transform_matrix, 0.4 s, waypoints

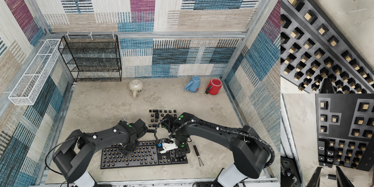R 159 -135 68, -19 -5 -98, 98 7 -20, 26. L 182 120 29, -3 1 -100, 74 -68 -3, 0. Camera -117 55 899, 63 0 -78, -2 -100 -2
right matrix: -0.077 0.978 -0.194 0.159 0.996 0.068 -0.053 -0.135 -0.038 -0.198 -0.980 0.068; gripper: 0.026
left matrix: 0.677 0.736 -0.027 0.182 0.736 -0.676 0.014 0.120 -0.008 -0.029 -1.000 0.029; gripper: 0.000

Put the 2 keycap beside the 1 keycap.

right matrix: -0.040 0.985 -0.168 0.158 0.999 0.040 -0.008 -0.129 -0.001 -0.169 -0.986 0.034; gripper: 0.027
left matrix: 0.681 0.733 -0.008 0.186 0.733 -0.681 -0.001 0.116 -0.006 -0.006 -1.000 0.014
